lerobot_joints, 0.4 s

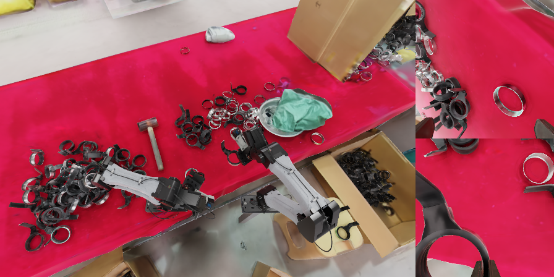R joints 28 54 49 -56 -3 -7, 199 -117 159, 40 26 -88, 58 -82 2, 7. L joints -107 41 37 -71 -38 23, 65 81 139, 54 -37 -76, -62 43 -65, 91. Camera -173 36 978, 48 0 -88, -1 -100 0
{"right_j1.pos": 27.7, "right_j2.pos": 53.7, "right_j3.pos": 48.6, "right_j4.pos": -56.4, "right_j5.pos": -2.6, "right_j6.pos": -7.1, "right_grip.pos": 8, "left_j1.pos": -106.9, "left_j2.pos": 41.2, "left_j3.pos": 37.0, "left_j4.pos": -70.7, "left_j5.pos": -38.5, "left_j6.pos": 23.4, "left_grip.pos": 98}

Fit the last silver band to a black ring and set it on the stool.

{"right_j1.pos": 4.2, "right_j2.pos": 49.7, "right_j3.pos": 47.2, "right_j4.pos": -60.8, "right_j5.pos": -11.0, "right_j6.pos": -20.9, "right_grip.pos": 0, "left_j1.pos": -107.1, "left_j2.pos": 41.4, "left_j3.pos": 40.0, "left_j4.pos": -71.4, "left_j5.pos": -40.2, "left_j6.pos": 22.2, "left_grip.pos": 100}
